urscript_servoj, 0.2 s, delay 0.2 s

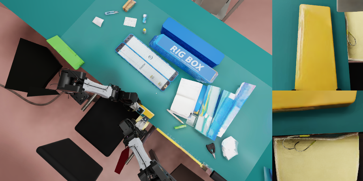R joints 79 111 59 -33 24 76, 131 -85 -20, 41 1 -91, 3 -100 1, 81. L joints -57 109 55 3 11 27, 218 3 16, 18 -62 -76, -98 -8 -17, 43. Camera 160 -37 1091, 11 11 -99, 68 -73 -1
servoj([1.3753, 1.9344, 1.0337, -0.5786, 0.4168, 1.3192]) # right
rq_move(36) # right
servoj([-0.9972, 1.9085, 0.9619, 0.0597, 0.1849, 0.4789]) # left
rq_move(140) # left

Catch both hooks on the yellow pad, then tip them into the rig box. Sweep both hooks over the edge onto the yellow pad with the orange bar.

servoj([1.3873, 1.9324, 1.0352, -0.5818, 0.4182, 1.3225]) # right
rq_move(63) # right
servoj([-1.0708, 1.8393, 0.9319, -0.0184, 0.1514, 0.4042]) # left
rq_move(159) # left
